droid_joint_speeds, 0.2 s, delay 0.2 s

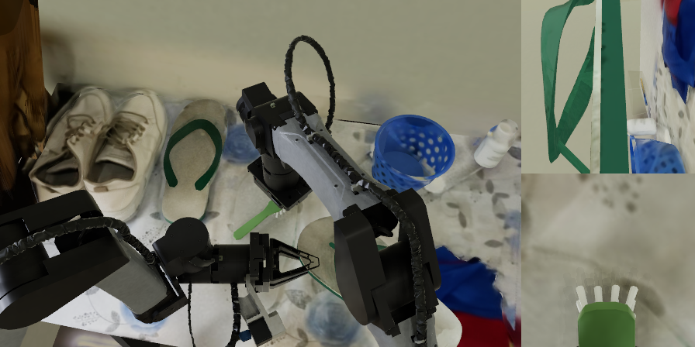R joints 34 143 126 -71 4 74, 408 -43 27, 6 -4 -100, -64 -77 0, 25. L joints -46 125 43 82 34 95, 263 -103 111, 16 -99 1, 9 1 -100, 10. Camera -8 -74 799, 51 9 -85, 16 -99 0

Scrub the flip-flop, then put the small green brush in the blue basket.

[-0.08, -0.17, 0.12, -0.31, 0.06, 0.08, 1.00, 0.00, 0.00, 0.00, 0.00, 0.00, 0.00, 1.00]
